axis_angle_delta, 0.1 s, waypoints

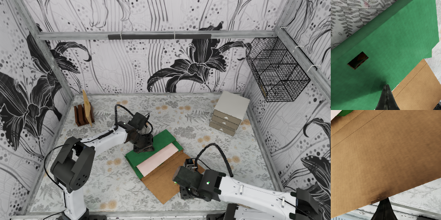R 116 -129 89, 24 18 -95, 13 -98 -15, 0. L 320 25 64, 4 -51 -86, 9 -85 51, 0. Camera -117 -38 910, 63 0 -78, -1 -100 0

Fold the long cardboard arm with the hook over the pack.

right position: -0.1 0.0 0.0; rotation: -0.85 0.19 0.50 0.2
left position: -0.1 0.1 -0.9; rotation: 0.78 0.48 0.40 1.1
